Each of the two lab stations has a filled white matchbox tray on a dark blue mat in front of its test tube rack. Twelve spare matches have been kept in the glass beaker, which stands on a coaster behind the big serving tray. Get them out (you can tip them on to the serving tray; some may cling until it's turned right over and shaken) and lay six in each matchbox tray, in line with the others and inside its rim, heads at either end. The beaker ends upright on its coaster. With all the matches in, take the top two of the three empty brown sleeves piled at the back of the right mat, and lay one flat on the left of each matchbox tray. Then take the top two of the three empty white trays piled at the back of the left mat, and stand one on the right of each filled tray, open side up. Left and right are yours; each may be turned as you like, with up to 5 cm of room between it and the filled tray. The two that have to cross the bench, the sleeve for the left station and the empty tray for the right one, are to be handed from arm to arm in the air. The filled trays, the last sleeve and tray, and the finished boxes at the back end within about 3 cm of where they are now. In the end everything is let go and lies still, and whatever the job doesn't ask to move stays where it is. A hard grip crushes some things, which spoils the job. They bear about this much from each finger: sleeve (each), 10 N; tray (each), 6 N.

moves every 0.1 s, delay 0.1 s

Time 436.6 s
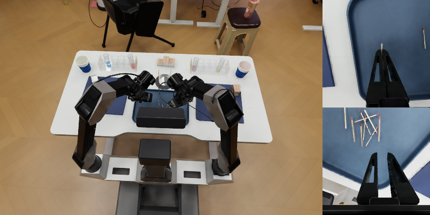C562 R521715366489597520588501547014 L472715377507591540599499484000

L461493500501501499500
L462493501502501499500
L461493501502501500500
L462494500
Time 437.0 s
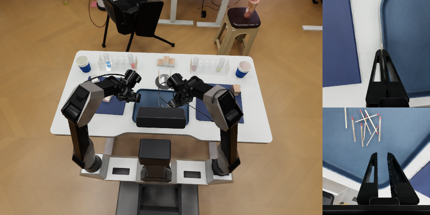C562 R522714366489597520589500546014 L457715377508592539598500480000

L462494500502501499500
L462493500502501499500
L463493500502501500500
L475493501
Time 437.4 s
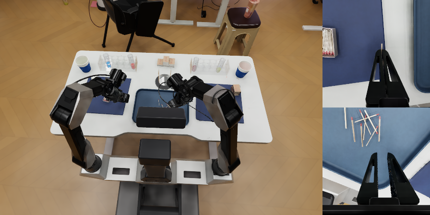C562 R522714366489597520589500546014 L444715377509592539597500477000

L480494501
L481494501502501499500
L479494501
L483494502
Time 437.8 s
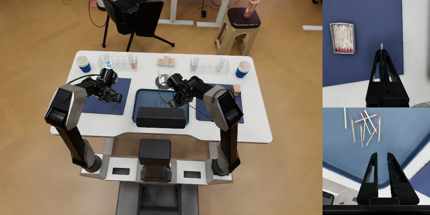C562 R522714366489597520589500546014 L437715377510592538597500476000

L489494502
L491494501503500500500
L492493501
L491493501
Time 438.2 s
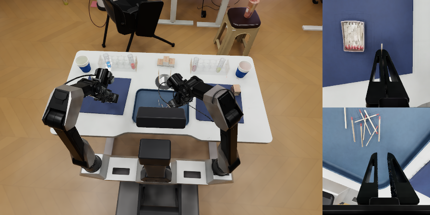C562 R522714366489597520589500546014 L433715377510592539597500476000

L491494502
L490494501502501500500
L491494501
L494494502
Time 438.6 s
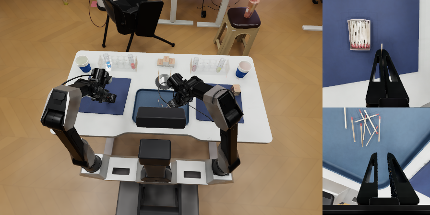C562 R522714366489597520589500546014 L430715377510592539597500474000

L497494502
L498494501
L498494501
L499494501
L499494501
